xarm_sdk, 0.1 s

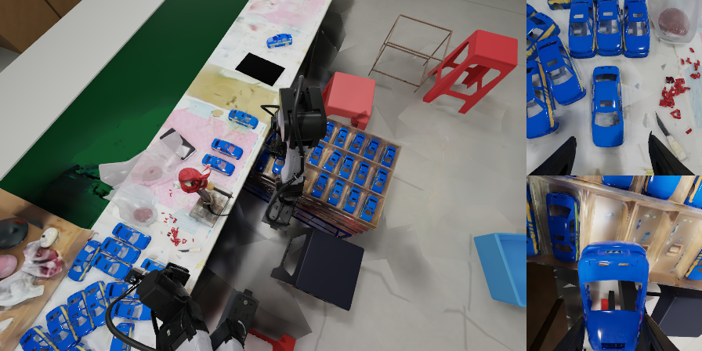R 87 -404 177, -4 7 -100, -99 -14 3, 50. L 252 167 320, 66 -3 -76, -5 -100 0, 64. Camera 0 0 1026, 14 -33 -93, -92 -39 0
right.set_servo_cartesian([87.0, -403.6, 176.8, 178.4, 4.5, -82.2])
right.set_gripper_position(465)
left.set_servo_cartesian([252.3, 166.8, 320.0, -179.7, -41.0, -2.9])
left.set_gripper_position(594)

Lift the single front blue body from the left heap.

right.set_servo_cartesian([87.0, -405.6, 180.1, 178.2, 4.4, -82.4])
right.set_gripper_position(294)
left.set_servo_cartesian([251.7, 173.6, 293.7, -179.7, -43.0, -1.3])
left.set_gripper_position(597)
